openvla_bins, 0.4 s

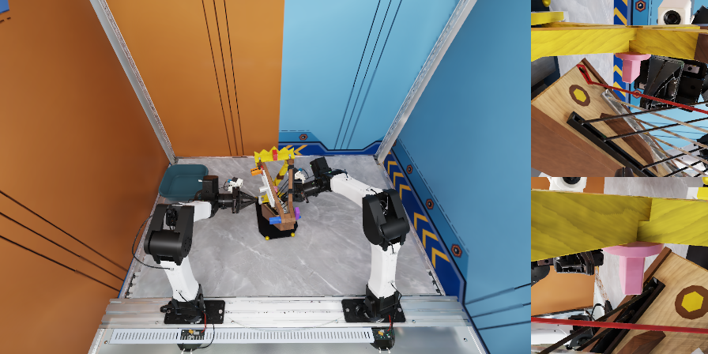R 74 83 882, -92 33 19, 35 52 78, 0. L -47 93 888, 98 0 20, 15 -65 -74, 0. Camera 876, -1 -64 -76

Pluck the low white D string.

150 126 129 127 128 127 0 128 128 128 128 128 128 0
